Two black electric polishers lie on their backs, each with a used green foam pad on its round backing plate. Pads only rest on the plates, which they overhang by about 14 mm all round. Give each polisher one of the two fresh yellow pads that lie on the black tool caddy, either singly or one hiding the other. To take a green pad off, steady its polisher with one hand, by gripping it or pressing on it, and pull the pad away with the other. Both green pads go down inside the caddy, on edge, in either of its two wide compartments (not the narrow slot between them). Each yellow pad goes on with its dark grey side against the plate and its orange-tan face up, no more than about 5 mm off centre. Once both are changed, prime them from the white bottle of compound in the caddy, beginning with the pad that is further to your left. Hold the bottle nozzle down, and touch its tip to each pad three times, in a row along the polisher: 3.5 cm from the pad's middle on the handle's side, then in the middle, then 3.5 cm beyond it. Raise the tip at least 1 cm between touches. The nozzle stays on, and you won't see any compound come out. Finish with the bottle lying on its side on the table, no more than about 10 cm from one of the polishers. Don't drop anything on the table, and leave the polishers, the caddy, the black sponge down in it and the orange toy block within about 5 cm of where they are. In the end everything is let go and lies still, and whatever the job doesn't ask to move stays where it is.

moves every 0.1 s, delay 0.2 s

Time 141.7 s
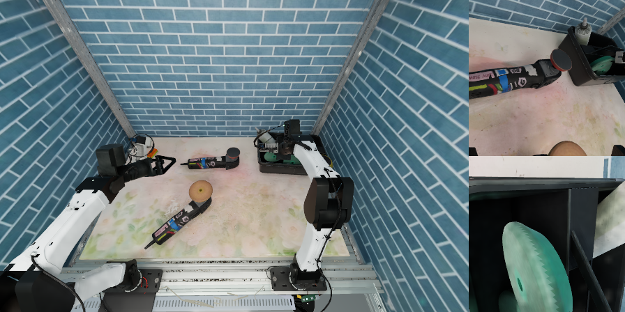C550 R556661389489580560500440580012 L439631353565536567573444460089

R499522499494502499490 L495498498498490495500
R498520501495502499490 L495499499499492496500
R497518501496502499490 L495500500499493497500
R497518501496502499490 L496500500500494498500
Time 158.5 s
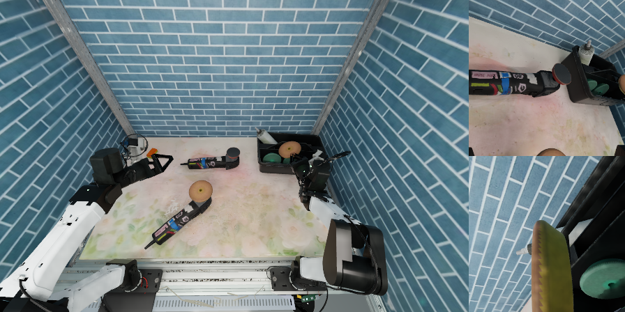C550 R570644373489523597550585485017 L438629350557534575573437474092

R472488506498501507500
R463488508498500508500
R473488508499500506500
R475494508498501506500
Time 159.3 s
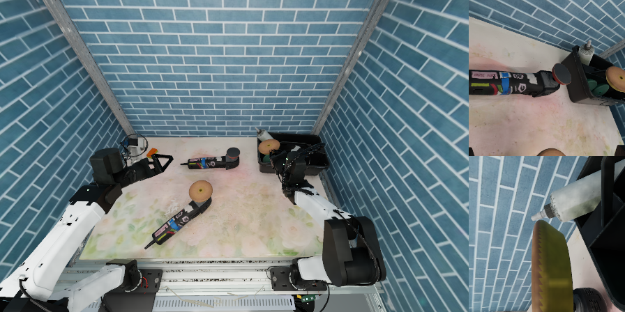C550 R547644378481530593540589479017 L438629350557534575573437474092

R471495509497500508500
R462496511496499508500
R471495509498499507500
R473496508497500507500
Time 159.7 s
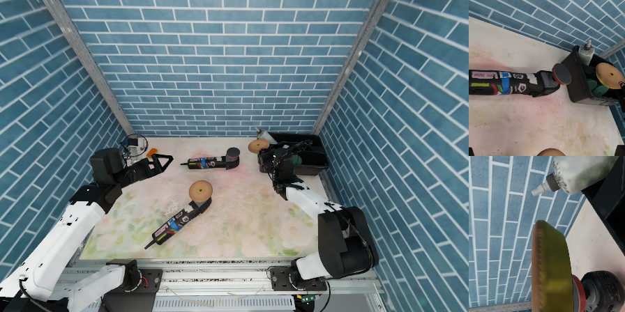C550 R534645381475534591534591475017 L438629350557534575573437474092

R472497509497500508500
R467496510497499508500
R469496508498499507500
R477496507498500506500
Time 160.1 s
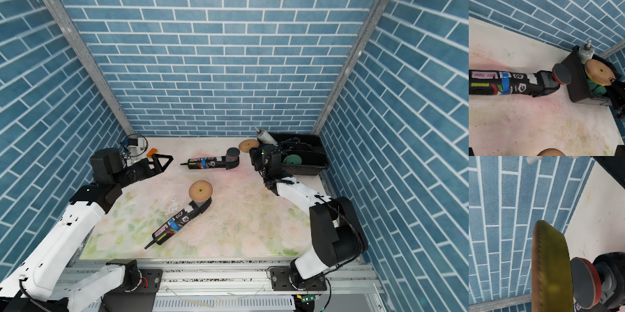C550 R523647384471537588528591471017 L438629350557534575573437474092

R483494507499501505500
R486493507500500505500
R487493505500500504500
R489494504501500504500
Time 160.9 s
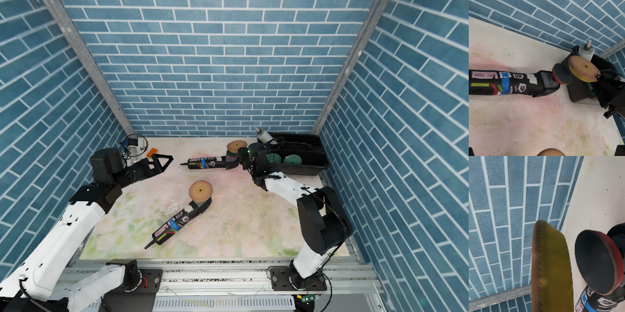C550 R513650386467541585523591465017 L438629350557534575573437474092

R491491504502500503500
R494492503
R497491503
R499490503
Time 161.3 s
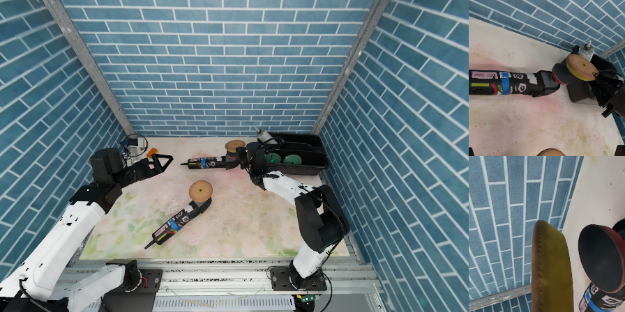C550 R511650386466541585521591465017 L438629350557534575573437474092

R499490503
R499491503
R499492502
R499492502
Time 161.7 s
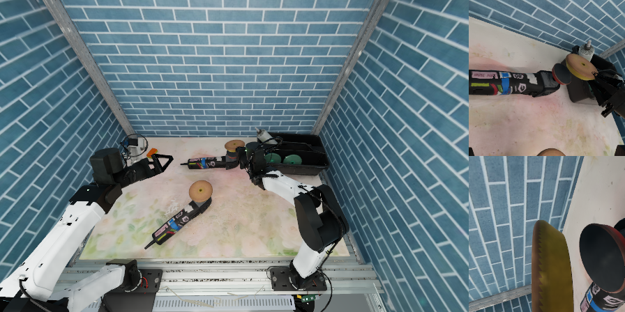C550 R511650387466540585520591465017 L438629350557534575573437474092

R499492502
R499492502
R499492502
R499493502
R499494501
R500495501
R500496501
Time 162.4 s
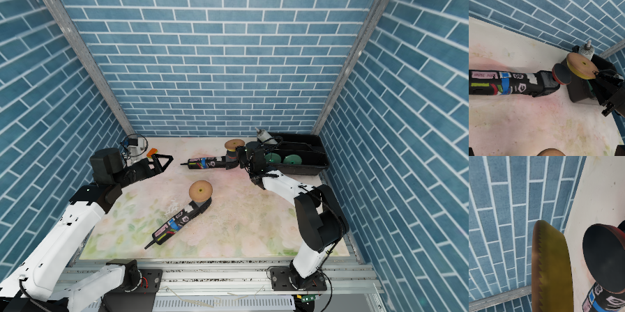C550 R511649387466540585520592465017 L438629350557534575573437474092

R500495501
R500496501
R500496501
R500496501
R500495501
R500496501
R500496501
R500496501
R497504504
R495510507
R494514508
R495514507
R496509506
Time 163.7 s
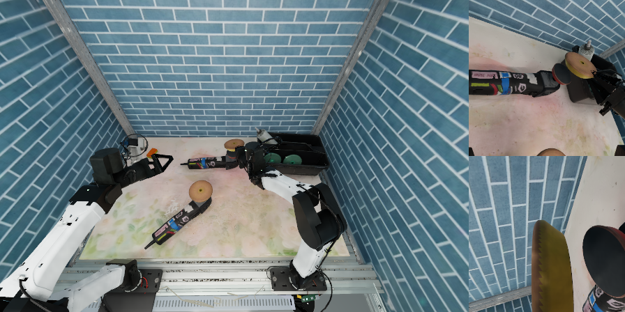C550 R510652388466540585520592465017 L438629350557534575573437474092

R497504506
R497504505502500500500
R497503504
R498503503
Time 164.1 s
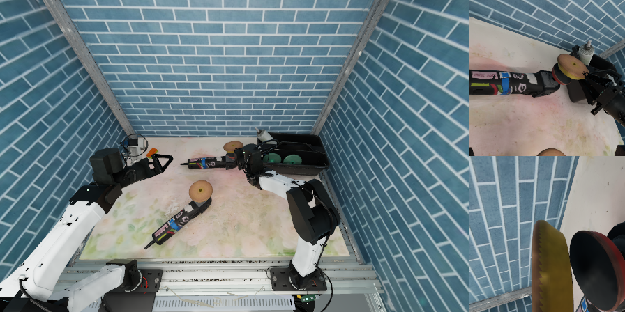C550 R509656390466540585520591465017 L438629350557534575573437474092

R498504503
R498505503
R499505502
R499503501
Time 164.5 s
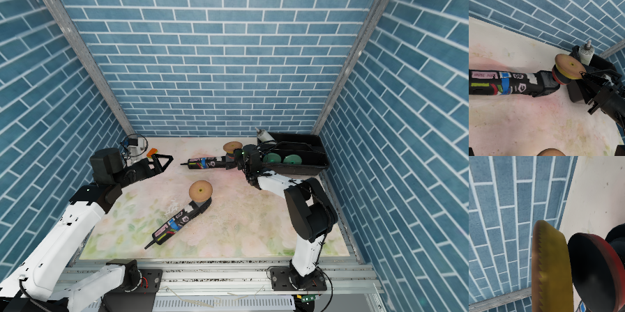C550 R508657391466540585520592465017 L438629350557534575573437474092

hold
hold
hold
hold
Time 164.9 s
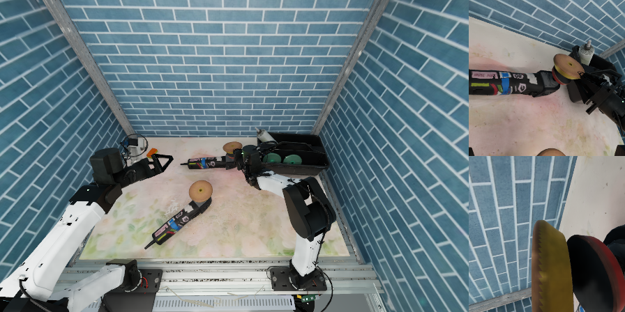C550 R508658391466539585520592466017 L438629350557534575573437474092

R500502500
R501503499499500500540
R501503499499500500540
R501502499499500500540
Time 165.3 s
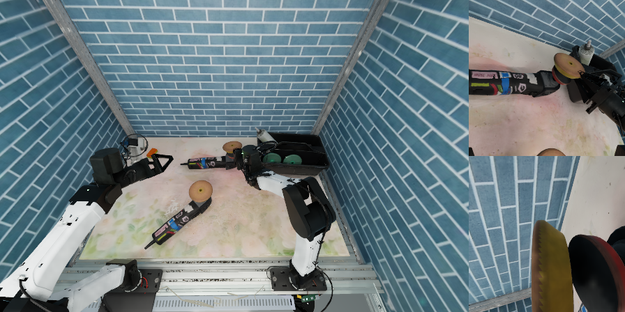C550 R508658391466538586520592467025 L438629350557534575573437474092

R501502499499500500537
R501502499499500500528
R501506498498499499510
R502511497496499498500
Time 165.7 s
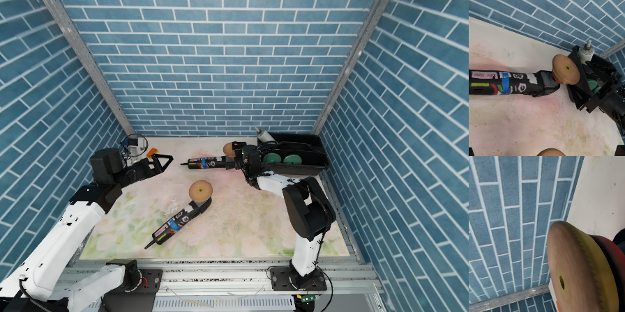C550 R508656392465535587519593470092 L438629350557534575573437474092

R502511497496499498500
R501511497496499498500
R501511497496499498500
R501511497496499498500
R501511496496499498500
R501511497496499498500
R502511497496499498500
R501511497496499498500
R501511497496499498500
R502511497496500498500
R502511497496500498500
R501511497496499498500
R501511497496499498500
R502511497496499498500
R502511497496499498500
R505509489496499498500 L504498500499498497500
R508507482496500498500 L509496499499495495500
R513504474496500497500 L514493499499492492500
R517500469496499497500 L515490500500489490500
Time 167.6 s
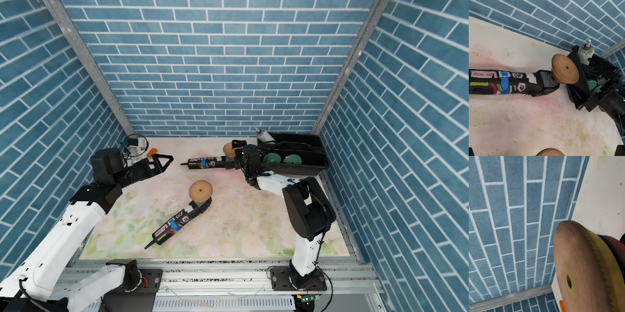C550 R508656391465535587519593470092 L439629350557534575572436474092

R524484475499499495500 L513488503501486488500
R530468482502498493500 L512488505501484488500
R527466489503498493500 L506489506501485490500
R530470490502498492500 L506487507501484489500
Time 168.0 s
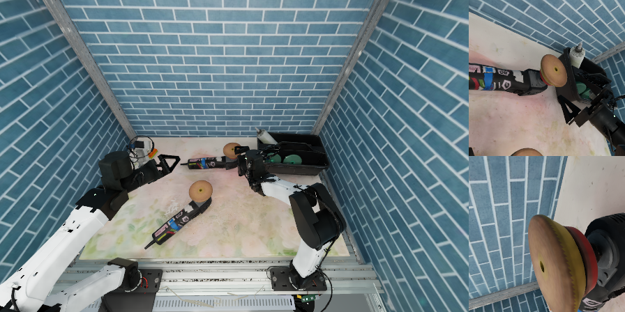C550 R512657384467541585523591465092 L446627348555531577568430479092

R528477489500497490500 L508486506502483487500
R520485490508489472500 L512485505502482486500
R512487492517481454500 L513484504502482485500
R503489494524474440500 L510482506502480485500
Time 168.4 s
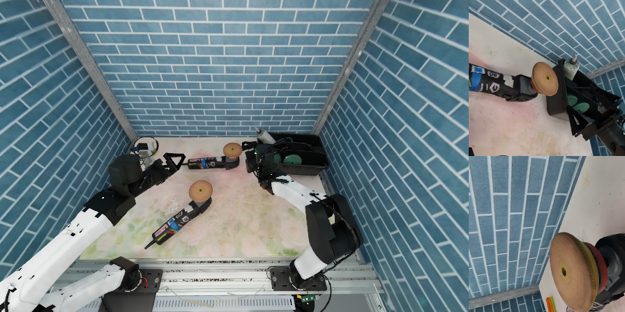C550 R522648382471541586534589469092 L453625347550527583563423487092

R500491495527471433500 L509483508501479484500
R500488497530469430500 L511484509501479484500
R500486497532468429500 L511481510501479484500
R500485498532468429500 L511476509503479483500
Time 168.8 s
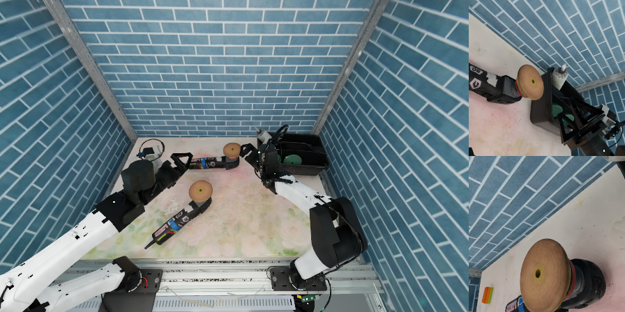C550 R522648381472541587578562495092 L460624345542523588556417495092

R500485498533468429500 L510473508503479483500
R505484508525479444496 L510475507503479483500
R509482518517491460500 L510478507502479483500
R514481531512502470490 L511480506502480483500
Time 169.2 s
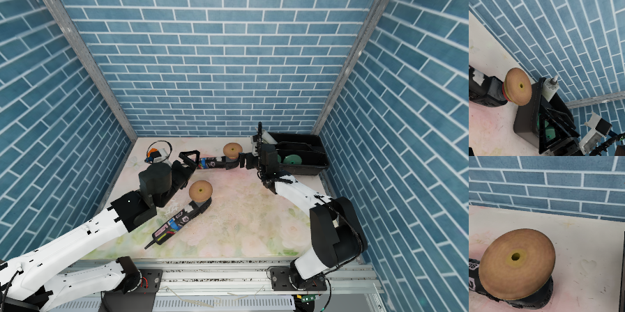C550 R520649380471537588594496533091 L467621345532520593546411503092

R519486540509509474492 L511481506502480484500
R518496528505509481495 L505485506502484487500
R521500528504510482492 L505485505501484487500
R522500530504512482492 L506487503501484487500
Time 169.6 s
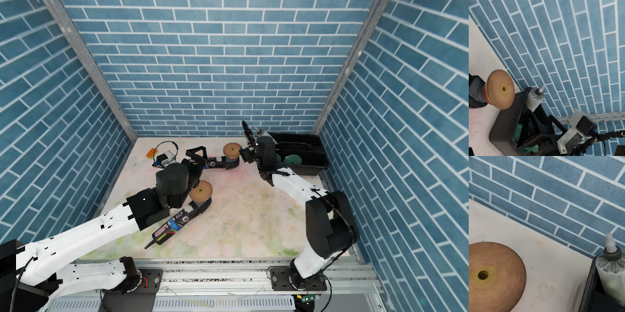C550 R521644389479533592586462533081 L474617345522516596533406508092

R518495527504510486500 L506489503500486490500
R518497526504511487492 L506495502499487492500
R518499522504510487492 L503498503499487494500
R517498524505510488500 L504498502499488494500
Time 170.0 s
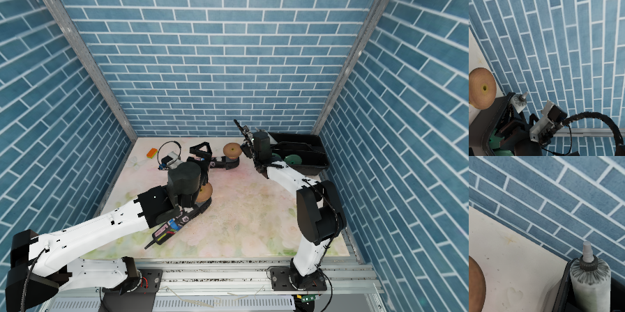C550 R524647397492532594581446525072 L479613345513513598521403510092

R514499520504508490500 L504500501498490496500
R513496517505507493494 L502501501498491497500
R511491516506507495494 L502501502498491497500
R510488515507506496500 L502502501498492498500
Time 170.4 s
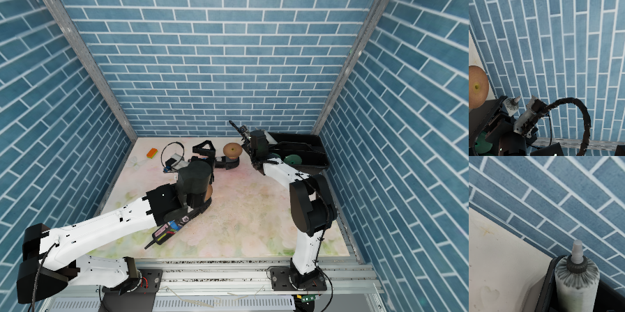C550 R527651403502532595574436520065 L481611345506512599513401511092

R509489514507506497500 L503503501498493499500
R508490512506505498500 L502504501498493499500
R508490511506505498500 L500504502499494500500
R507490512505505498500 L498505502499495502500
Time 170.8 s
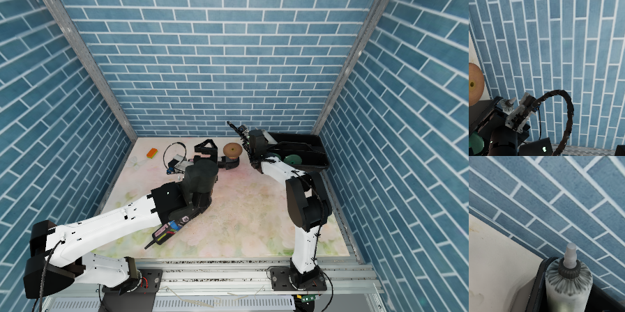C550 R528652407509529595570430515061 L483609345502513599507401513092

R507489511505504499500 L497506502499496503500
R506489508505503500500 L498505502499497503500
R506490505504503501500 L498506502499497503500
R504490504504502501500 L498506502499497503500
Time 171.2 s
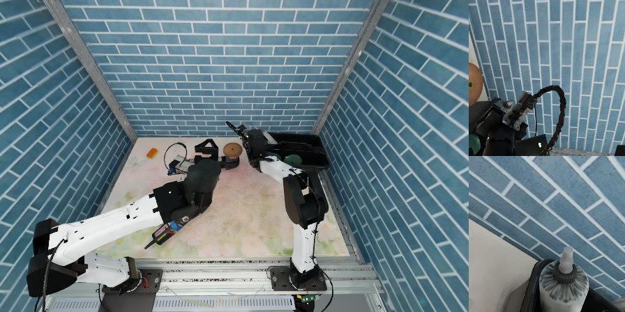C550 R529652409512528595568428513061 L484609345501513599506401512092

R504490504504502502500 L498506502499497503500
R504490504504502502500 L498506502499497503500
R504491504504502502500 L498506502499497503500
R504491504504502502500 L499505501499497502500
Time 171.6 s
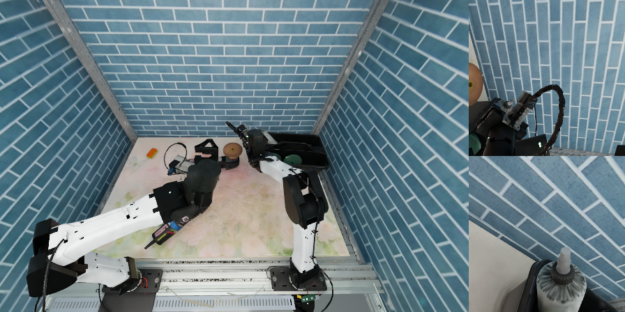C550 R529652409512527595567427512061 L483609345501512599506401512092

R505491504504502502500 L500504501
R505492504503502502500
R504493504503502502500 L500498500
R504493503503502503500 L500497500
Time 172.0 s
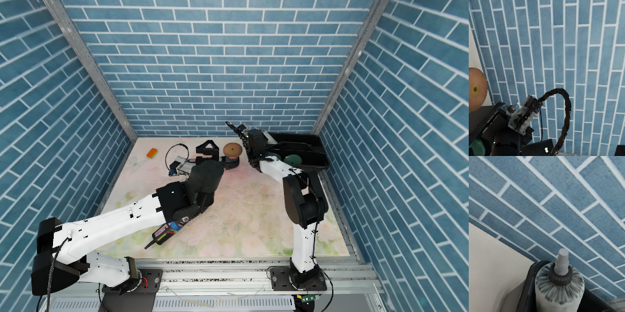C550 R529652410512526596567427512061 L483611345498513599508401514092

R504493503503502503500 L500497500
R504492503503502503500
R504492503503502503500
R504492503503502503500
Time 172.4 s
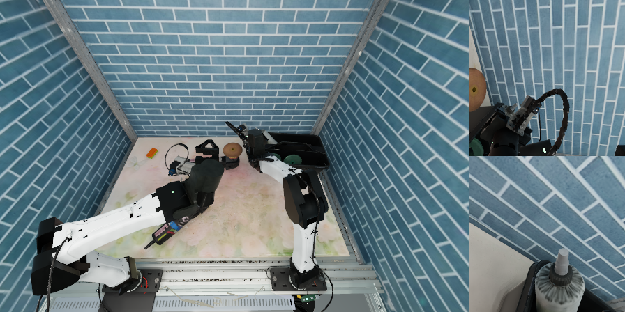C550 R529652410513526596567427512061 L483611345498513599507401513092

R505492504503502503500
R504493504503502503500
R503493503503501503500
R503493503503502502500
R507498516503502503500
R511503527503502503500
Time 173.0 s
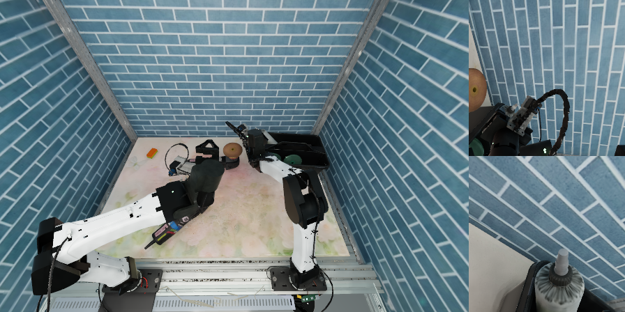C550 R529652410513526596567427511061 L483611345497513599508401513092

R511503526502501503500
R511506523501500502492
R507503520502499502492
R504501521502498502495
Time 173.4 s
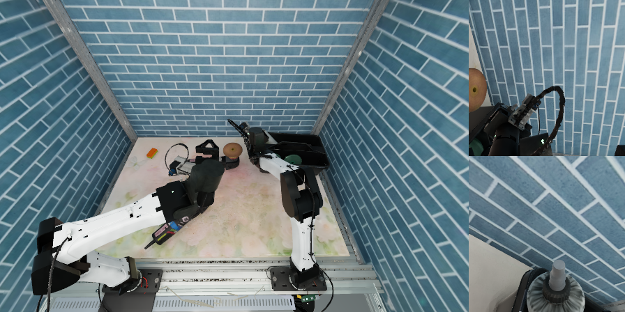C550 R532654416516526595568427509059 L483611345497513599508401513092

R502503519501498502500
R503502514
R503501511
R503501509
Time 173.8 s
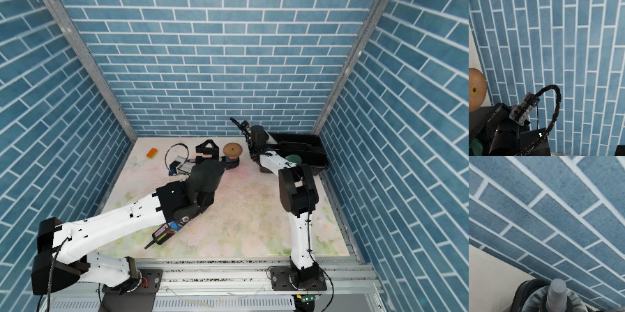C550 R534656423515525596568427508053 L483611345497513599508401513092

R502502509
R503504509
R503506509
R504506509
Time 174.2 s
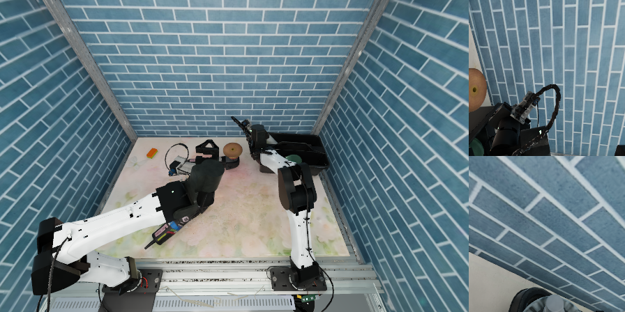C550 R535656425515524596569428507053 L483611345497513599508401513092

R503504507
R502502504
R501500502
hold
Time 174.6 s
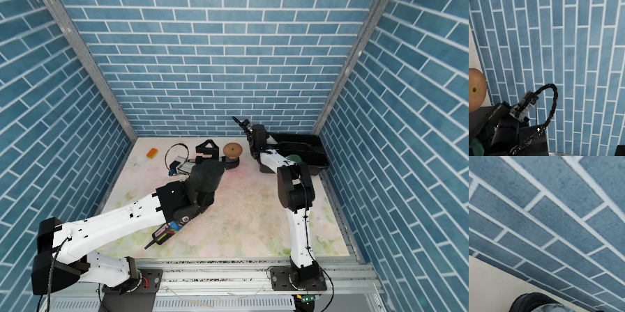C550 R535658427515524596569428507053 L483611345497513599508401513092

hold
hold
hold
hold
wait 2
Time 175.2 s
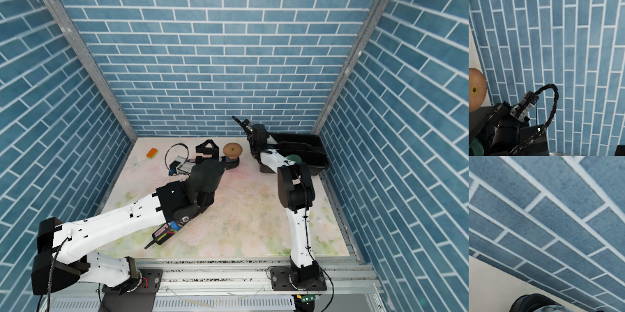C550 R535658427514524596569428508053 L483611345497513599508401513092

hold
hold
hold
hold
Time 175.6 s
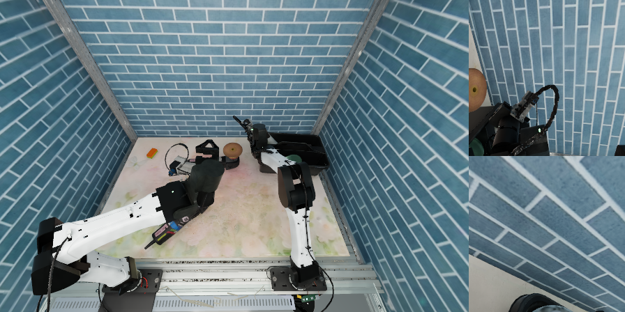C550 R536658427514525596569428509053 L483611345497513599508401513092

R500500500501500501460
R500500500501500501460
R500500500501500501467
R500500500501500501476
R500500500501500500476
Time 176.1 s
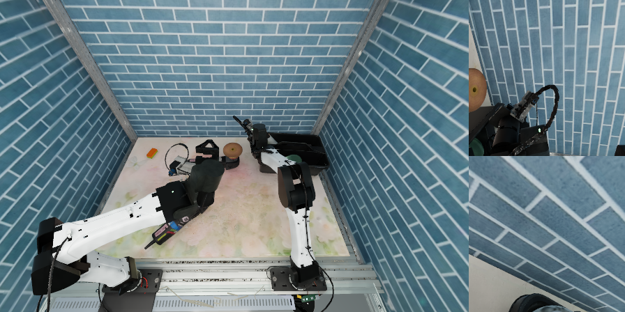C550 R536658427514525596569428509025 L483611345497513599508401513092

R500500500501500500476
R499478502507500502490
R499454504513500504490
R497436506516500504490
R495418508518500505490
R496421507517500504490
R493411505516500503490
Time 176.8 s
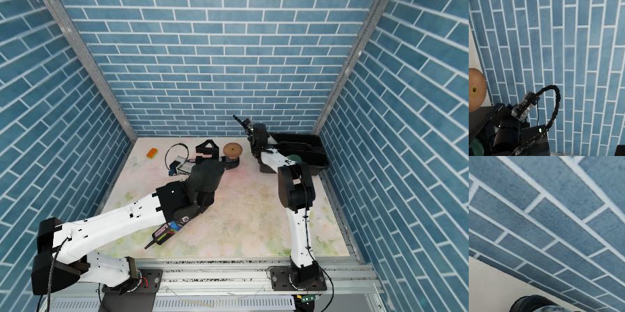C550 R535655428512524596570430508025 L483611345497513599508401513092

R495427501514500501490
R493414500513499501490
R493426499513499500490
R490411494513498500490
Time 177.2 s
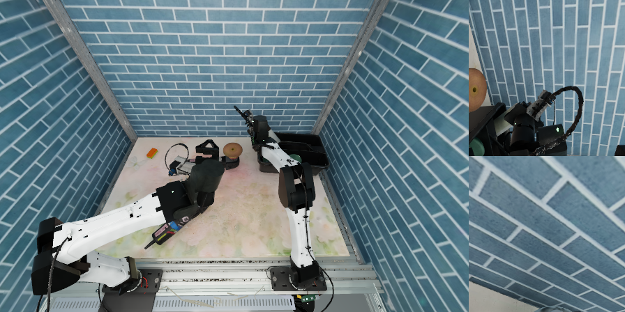C550 R535646430512522597572431506025 L483611345497513599508401513092

R490426493512499500490
R487415489511498500490
R489426489511498500490
R489422486511498500490
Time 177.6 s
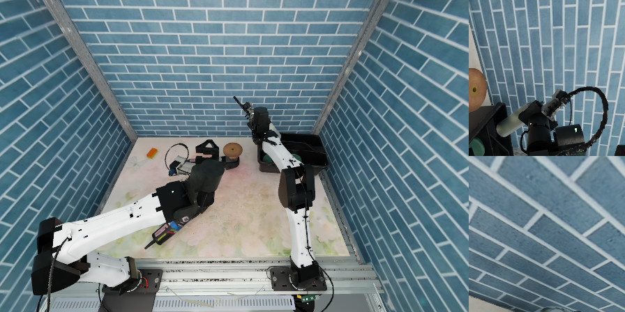C550 R532633430511520597572431506025 L483611345497513599508401513092

R489422483511498500490
R490428484512498500490
R490431486515499501490
R493443488514499500490
